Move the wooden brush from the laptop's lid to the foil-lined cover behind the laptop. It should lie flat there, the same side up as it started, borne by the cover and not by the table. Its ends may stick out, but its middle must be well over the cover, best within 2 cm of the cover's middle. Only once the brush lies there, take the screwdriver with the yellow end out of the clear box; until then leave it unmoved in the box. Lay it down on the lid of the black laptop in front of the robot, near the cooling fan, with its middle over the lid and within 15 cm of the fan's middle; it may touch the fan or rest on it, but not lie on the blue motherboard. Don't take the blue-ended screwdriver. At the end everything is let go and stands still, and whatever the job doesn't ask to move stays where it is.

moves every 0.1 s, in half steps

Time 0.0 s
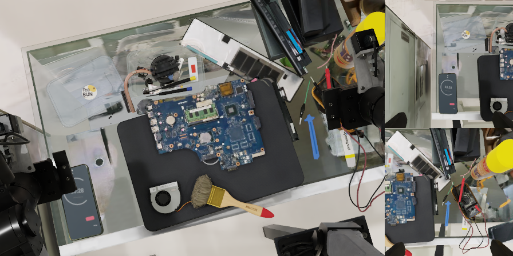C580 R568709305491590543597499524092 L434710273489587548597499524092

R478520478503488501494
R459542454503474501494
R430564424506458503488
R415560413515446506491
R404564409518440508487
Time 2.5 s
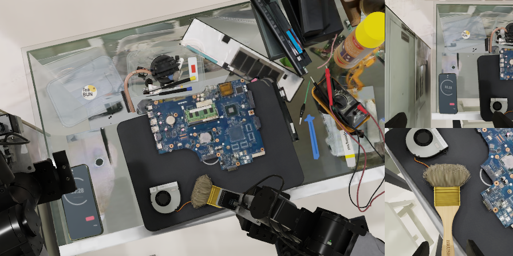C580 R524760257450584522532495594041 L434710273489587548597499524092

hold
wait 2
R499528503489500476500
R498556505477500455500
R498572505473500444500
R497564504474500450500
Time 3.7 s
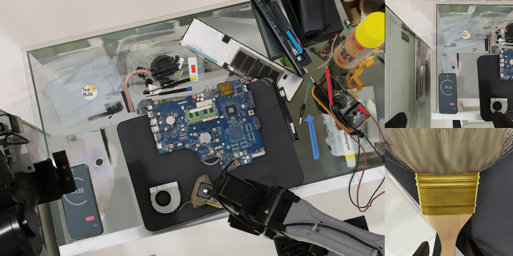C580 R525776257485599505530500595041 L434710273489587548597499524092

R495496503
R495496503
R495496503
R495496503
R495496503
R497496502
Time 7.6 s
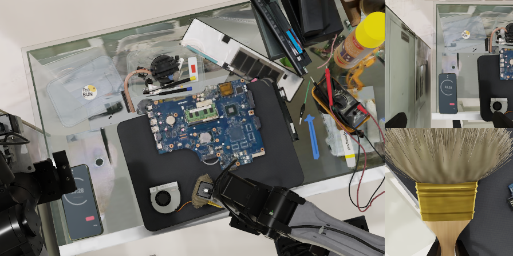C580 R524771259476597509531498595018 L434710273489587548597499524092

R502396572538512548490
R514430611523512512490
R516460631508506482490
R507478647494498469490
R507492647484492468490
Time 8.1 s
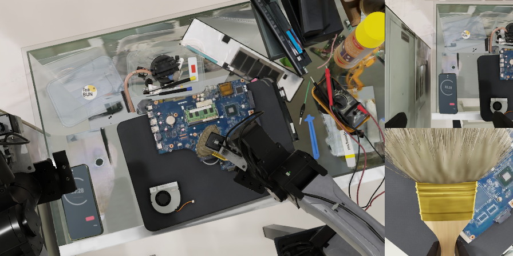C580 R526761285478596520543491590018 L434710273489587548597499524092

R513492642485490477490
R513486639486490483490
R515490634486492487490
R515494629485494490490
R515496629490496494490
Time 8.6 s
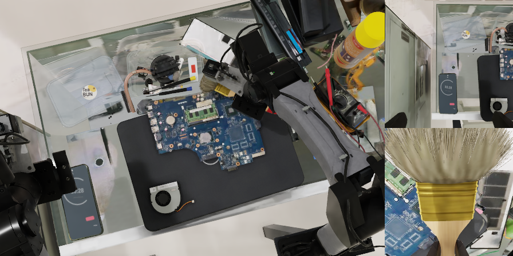C580 R528761319489599513543492590018 L434710273489587548597499524092

R516496626495498498490
R516502619500500500490
R512508612504500503490
R505528571496498500490
R499546535490496499490
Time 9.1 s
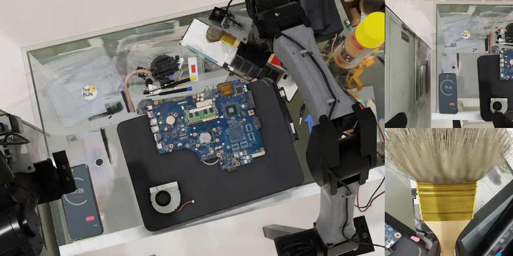C580 R532765345491598517546489588018 L434710273489587548597499524092

R495558496482496496490
R492562477479496496490
R491554475480496497490
R489548476483496498490
R488536479486498499490
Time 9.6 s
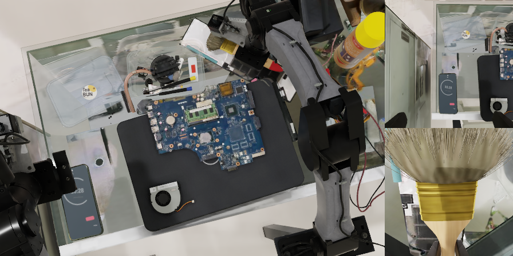C580 R532777344494600507545496589018 L434710273489587548597499524092

R488528482488498500490
R487516484491498500490
R488508486492498502490
R488502486494498501490
R486502487494498501490
R488502486494498501490
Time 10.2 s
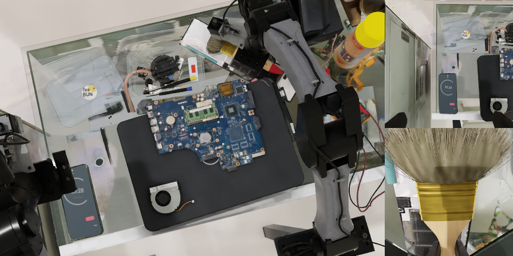C580 R532779344495600505545498590018 L434710273489587548597499524092

R488502486494498501490
R488502486494498501490
R490502487
R494502490
R498502492
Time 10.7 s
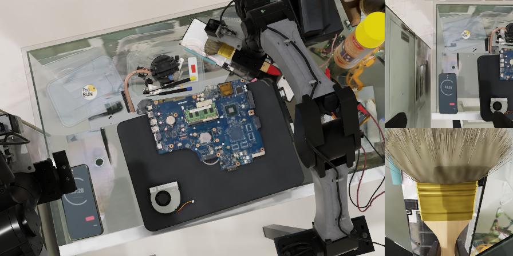C580 R531779343495600503543499590018 L434710273489587548597499524092

R500502496
R500502496
hold
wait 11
R500502500500500500517
R500502500500500500517
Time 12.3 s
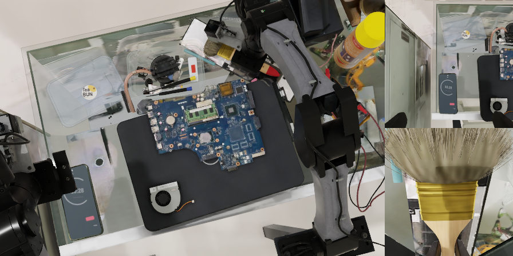C580 R531779342494600502543501590026 L434710273489587548597499524092

R500502500500500500514
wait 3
R498462501509498504500
R496422500517494506500
R480386497532476508500
R464348502547458510500
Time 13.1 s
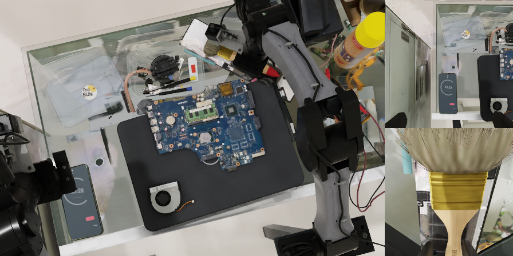C580 R531775339494600503540500592033 L434710273489587548597499524092

R429346496557442512495
R403368495560434510495
R378410486557430507490
R365438484554430506492
R364456486546430504489
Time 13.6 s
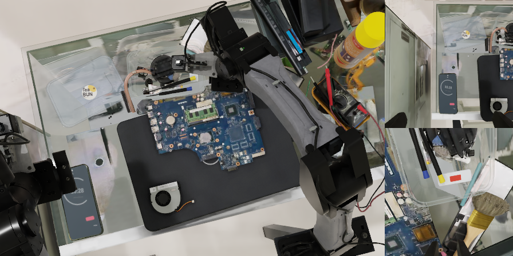C580 R510762328483597518499482598020 L434710273489587548597499524092

R366458494543430503492
R395472513533450502495
R422494528524470502500
R452498541520486503500
R475492541518496504500
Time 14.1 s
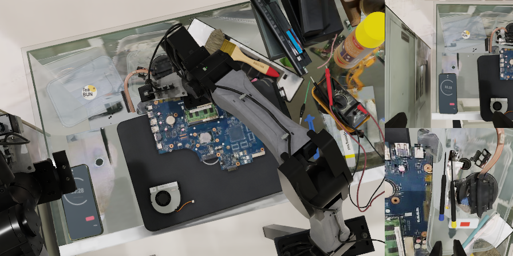C580 R495765323479596517473477594014 L434710273489587548597499524092

R483474539519498505500
R482462542523498508500
R481462540521498509500
R483464539520500507500
R485466534518500508500
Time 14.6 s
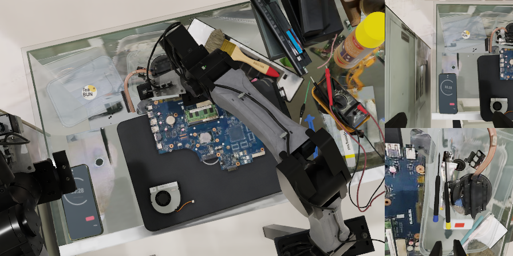C580 R493764326478595521472473592014 L434710273489587548597499524092

R490476524514500504500
R495486512508500502500
R498488505
R499490503
R500490500
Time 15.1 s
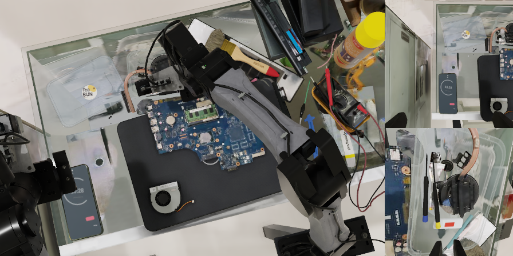C580 R492763328477594525472469591014 L434710273489587548597499524092

R499490498
R499492498
R500492500
R500492500
R500492500
R500492500
R500492500
R499494498
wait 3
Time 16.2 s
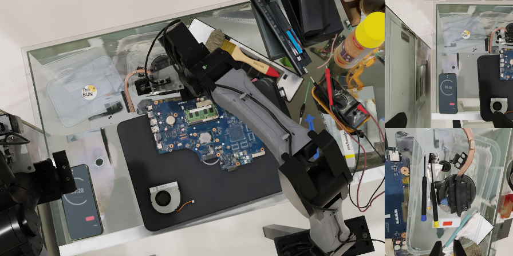C580 R492761328476594526473468591014 L434710273489587548597499524092

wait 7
R504524500495500496500
R504546500492502493500
R505564502488502491500
R504578500487502489500
R504582500484502488500
R507580501486502487500
R505570502488502491500
R505562502488502491500
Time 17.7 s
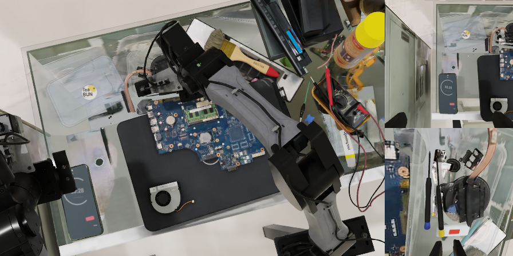C580 R492769328480595522472473592014 L434710273489587548597499524092

R505556502491502491500
R505558502491502491500
R506560499491502491500
R506562499488502491500
R506564499488500491500
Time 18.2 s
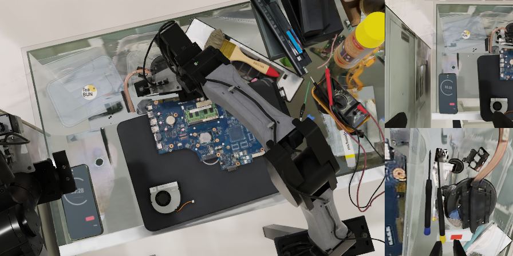C580 R492772329481596520471475592014 L434710273489587548597499524092

R504556500491500491500
R508550498491500491500
R508544498492502493500
R507544496492502493500
R509546495492502493500
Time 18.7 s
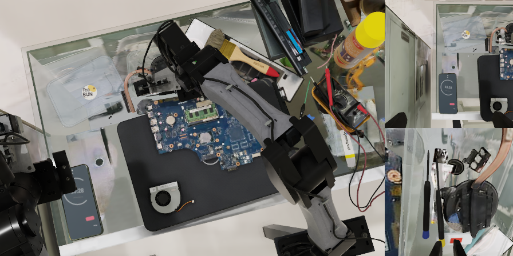C580 R492773329481596520471475593014 L434710273489587548597499524092

R509546495492500493500
R509540495492500493500
R506526499495500496500
R504508500
hold
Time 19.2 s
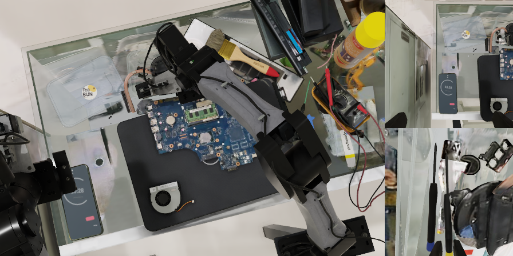C580 R493779328485597516471480593014 L434710273489587548597499524092

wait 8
R499504503499500498500
R499512503
R497518504
R497524504
R496526505
R497530506
R496526505
R497520504
R497516504
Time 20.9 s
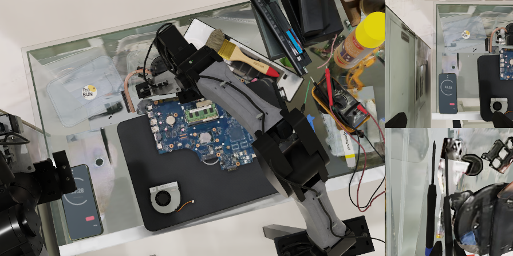C580 R492780329485598516471480594014 L434710273489587548597499524092

R497516504
R497516504
R497516504
R497514504
R497508504
R499504503
R498506501
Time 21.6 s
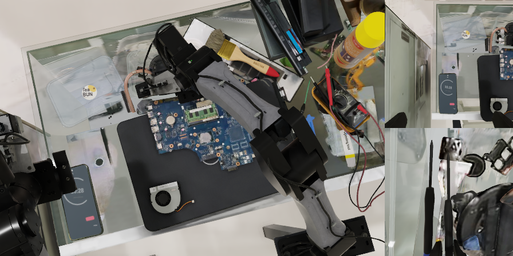C580 R492782329485598516471480594014 L434710273489587548597499524092

R500504500
R500504500
R502504499
R502504499
R501504497
R501504497
R502504499
R501504497
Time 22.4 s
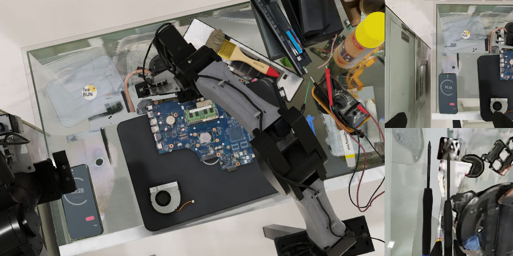C580 R492782329485597516471480593014 L434710273489587548597499524092

R501504497497500499486
R501504497497500499486
R501504497497500499494
R504504495497500499494
R504502495497500499494
R503490496500500500494
R503478498501502502494
R503454498506502506494
R502430499509502509494
